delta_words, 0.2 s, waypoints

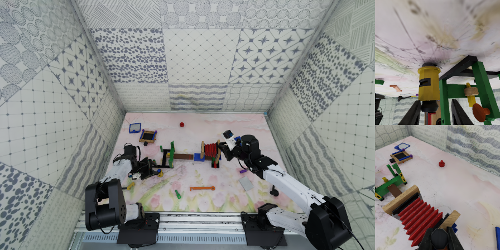R 181 709 423, -57 50 65, 75 0 66, 17. L -180 839 339, 58 79 21, -29 -4 95, 40. Camera 906, 0 78 62, 100 0 0

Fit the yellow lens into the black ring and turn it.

R close 17 L right 7 down 11 near 1 tipnear 2 close 1
